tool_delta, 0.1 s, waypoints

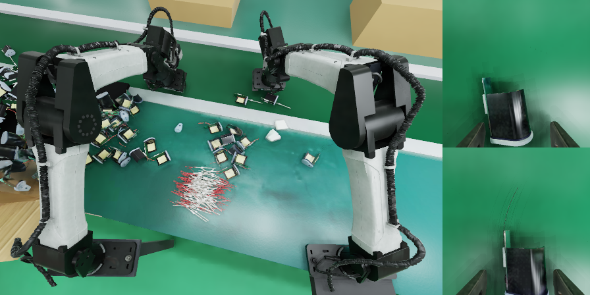R 156 556 506, 1 88 47, 100 -1 0, 60. L -171 556 510, 12 89 45, 97 0 -25, 59. Camera 557, -1 91 41, 100 1 0

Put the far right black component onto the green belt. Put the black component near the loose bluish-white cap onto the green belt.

R510501470500500501501 L514503468500500500501
